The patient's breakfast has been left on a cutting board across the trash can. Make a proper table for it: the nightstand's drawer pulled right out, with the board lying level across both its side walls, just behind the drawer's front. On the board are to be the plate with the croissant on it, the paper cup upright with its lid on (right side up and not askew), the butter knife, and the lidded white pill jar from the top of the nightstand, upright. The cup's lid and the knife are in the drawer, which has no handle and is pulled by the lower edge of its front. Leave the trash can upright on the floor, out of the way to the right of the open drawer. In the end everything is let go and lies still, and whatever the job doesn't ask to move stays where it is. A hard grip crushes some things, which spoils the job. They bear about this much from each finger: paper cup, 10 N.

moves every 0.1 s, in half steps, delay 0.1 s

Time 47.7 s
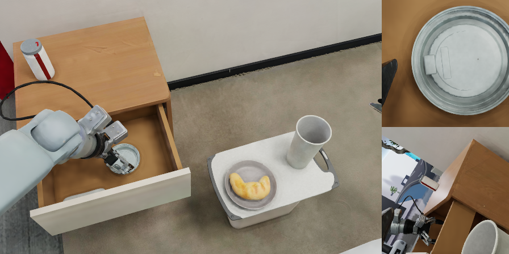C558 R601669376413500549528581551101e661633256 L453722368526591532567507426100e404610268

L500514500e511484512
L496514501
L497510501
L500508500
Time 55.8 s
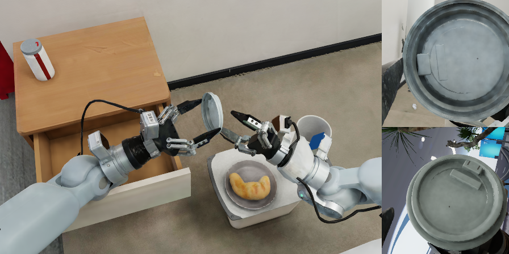C558 R512656356414465538474593528101e640621311 L512654358590476537534484407090e400638259

R482490504
R486492504
R486492504e499508502
R485492505e499510502
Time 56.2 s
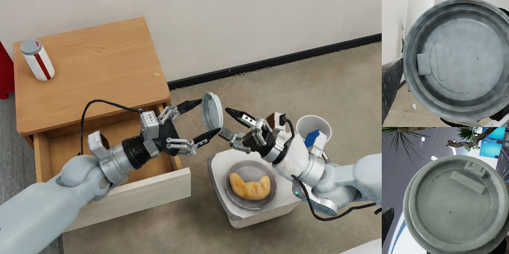C558 R509655357414465538474593528101e638622312 L512654358590476537534484407090e400638259

R490494503
R493496502
R493498502
R496498501500498500480
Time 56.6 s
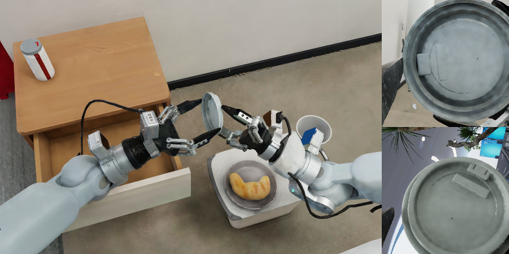C558 R507654358414464538474592528101e638623313 L512654358590476537534484407090e400638259

R496498501500498500480
R497498501502500501486
R498496499502500501492
R498496499502500501492
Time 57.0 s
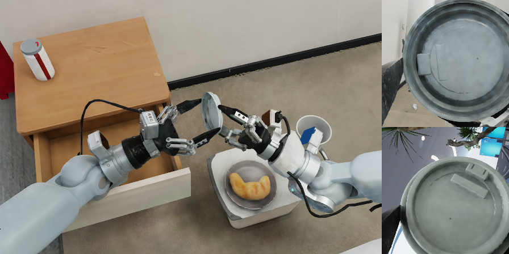C558 R507654358414465537474593527090e638623313 L512654358590476537534484407090e400638259

R498496499502500501492
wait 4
L501500498498502499514
L501500498498502499513
L503502499500500500511
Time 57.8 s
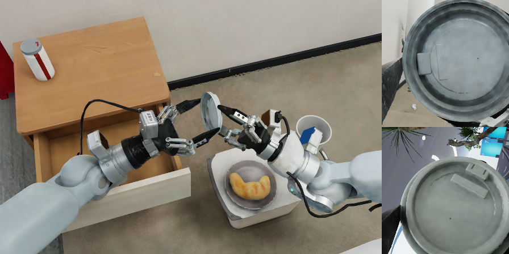C558 R507654358414464537473592529090e638623313 L512654358590476537534483407094e400638259

R501504503
R501506503
R502506501
R500504500
R503504499 L492498497
R503504499 L489498496
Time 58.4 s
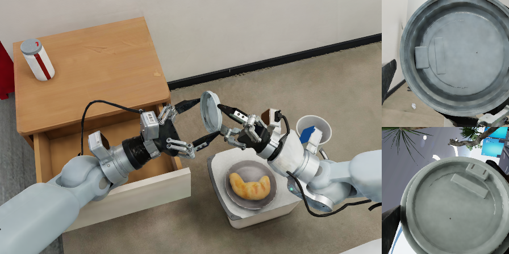C558 R507653358414464537473592529090e638623313 L512654358590476537534483407101e400638259

R510506495 L475500493
R518508491 L466502488
R531512492501498498490 L452508487498500506500e482504460
R538514490502498494490 L446512485496502511500e478498454
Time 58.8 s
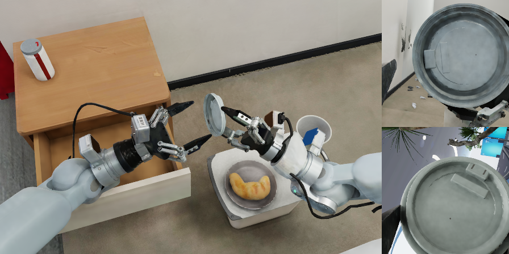C558 R509655356414464536473592528090e640622311 L507655356590477537533483407101e398637255

R547514498509498486490 L436512488495502520495
R551514501513496481490 L433518491494502528495
R557512514517496476490 L429518496494502530492
R558510516520496473490 L430522494493504531494
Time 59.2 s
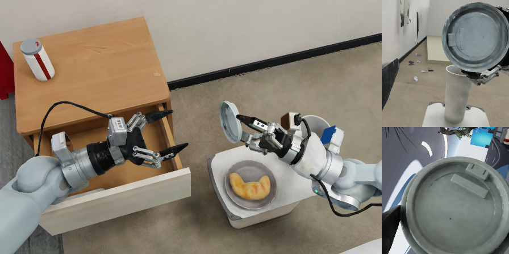C558 R518659355409472531483593533090e647620302 L495659352593493535534484407097e394633247

R538500518514500484490 L456512499495502520500
R537502515512498483490 L453510500495500520494
R546510508517494476490 L444524491492504529495e492480480
R540500519514500486490 L451510502497500520500e495490485
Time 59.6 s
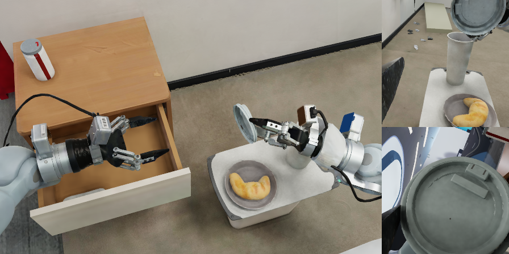C558 R527661356404484524496590543090e653619291 L485664350594512532533486407090e392627244

R536498517514498484490 L454506503497502520495
R545506510519492475490 L443522493492506529495
R539498520514500484490 L452506504497500520500
R538498520514500484490 L451510502495500520494
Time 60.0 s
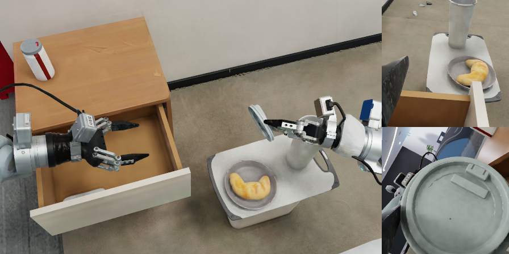C558 R535663358402496520507585552090e657621281 L475667350591529528533488406084e391623242

R546508508518494474490 L441526492492504529495
R538500518514498486490 L455510501497500520500
R536496517514498486490 L455508501495500520495
R547508510518494474490 L439524493492504529495
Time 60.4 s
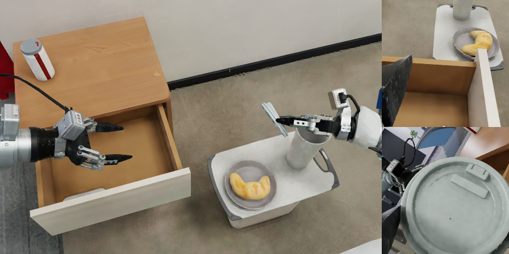C558 R543666359402510516517577561090e659623275 L464673348585547524533489406078e391619241

R537496515514498484490 L455508501497502520500e501494503
R536496517514496486490 L455510501495502520494e501494503
R547508510517492476490 L443522493493504527495
R537500515514498484490 L457510502495500520500
